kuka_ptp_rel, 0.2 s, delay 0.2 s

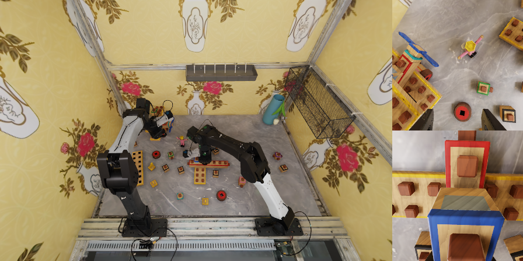R joints 46 135 121 -77 1 -44, 320 21 75, 0 -3 -100, 100 0 0, 31. L joints 0 103 96 -59 20 56, 425 250 213, 39 -33 -86, -83 -54 -17, 48. Camera -141 58 882, 65 1 -76, 0 -100 -2

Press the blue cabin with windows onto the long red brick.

R: PTP_REL {A1 0.03, A2 0.11, A3 0.20, A4 -0.10, A5 0.00, A6 0.08}
R: GRIP(0.0)
L: GRIP(47.9)
